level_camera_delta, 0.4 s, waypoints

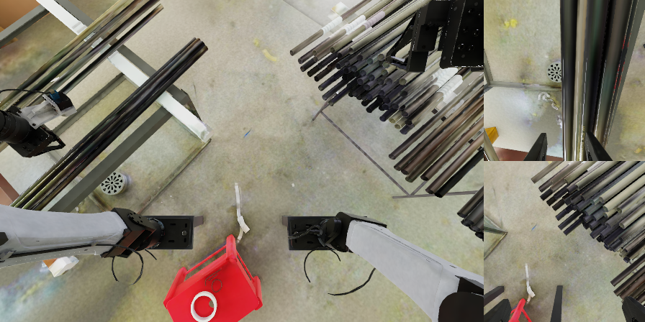R 261 238 210, -1 89 46, 100 1 0, 95. L -485 466 165, -13 99 10, 74 16 -65, 35. Camera 539, -1 97 23, 100 1 0

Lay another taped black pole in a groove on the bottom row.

R500500500500500500500 L383521627516497517501
